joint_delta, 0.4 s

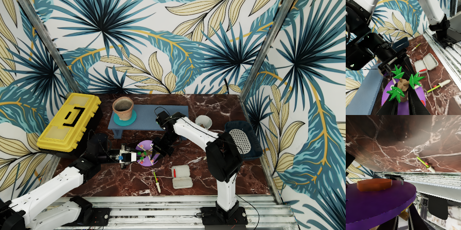R joints 38 110 89 -68 -44 65, 214 12 138, -44 54 -72, -51 -81 -30, 17. L joints -27 59 29 7 50 50, 207 57 201, 18 -95 -26, -87 -3 -49, 15. Camera -115 -56 882, 62 -2 -78, -1 -100 2

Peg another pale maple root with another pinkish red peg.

R478475580386551441499 L505490505421523569485
